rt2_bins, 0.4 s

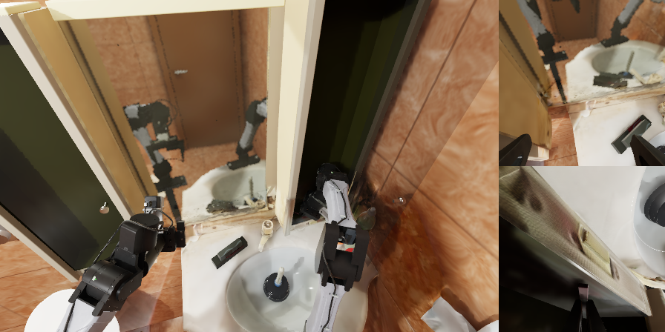R 421 -273 135, 18 29 -94, -91 41 -4, 5. L 280 176 316, 84 1 -54, 0 -100 -1, 92. Camera -69 -60 895, 71 -1 -71, -3 -100 -1

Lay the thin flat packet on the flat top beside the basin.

0 128 128 128 128 128 128 255 128 128 128 128 128 128 0
